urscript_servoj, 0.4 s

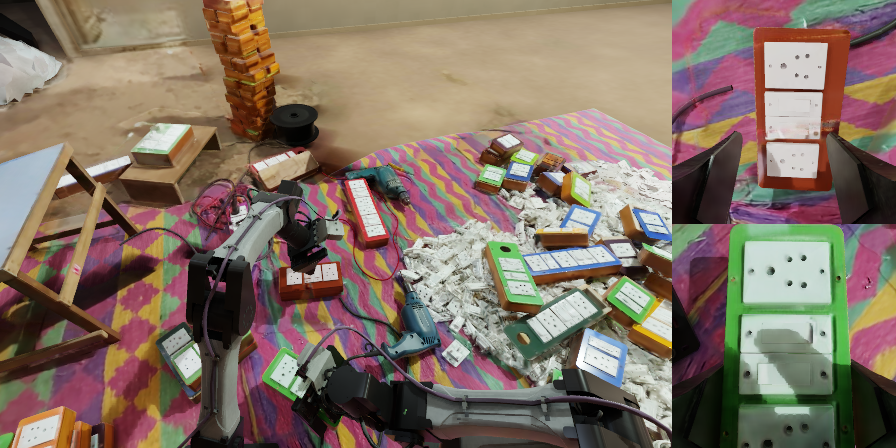R joints 76 59 23 5 14 8, 112 58 90, 44 74 -50, 86 -51 1, 81. L joints -13 123 111 -63 28 67, 440 72 106, 11 -51 -85, -99 -11 -6, 69. Camera -112 1 816, 70 0 -72, -2 -100 -2
servoj([1.3226, 1.0367, 0.4017, 0.0951, 0.2467, 0.1389]) # right
rq_move(17) # right
servoj([-0.2341, 2.1505, 1.9394, -1.1038, 0.4931, 1.1756]) # left
rq_move(53) # left

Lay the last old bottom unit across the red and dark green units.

rq_move(63) # right
servoj([-0.2351, 2.1907, 1.9884, -1.1519, 0.4541, 1.1962]) # left
rq_move(49) # left
